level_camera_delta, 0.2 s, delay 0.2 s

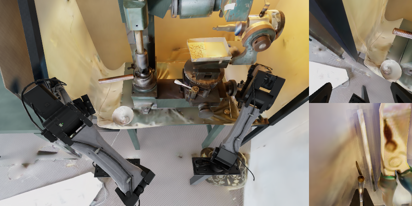R 475 840 491, -4 97 -25, 99 0 -13, 5. L -300 500 289, -34 72 61, 87 0 49, 92. Camera 823, -2 85 53, 100 2 0

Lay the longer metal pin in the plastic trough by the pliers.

R496502494496501501495 L500500500500500500500
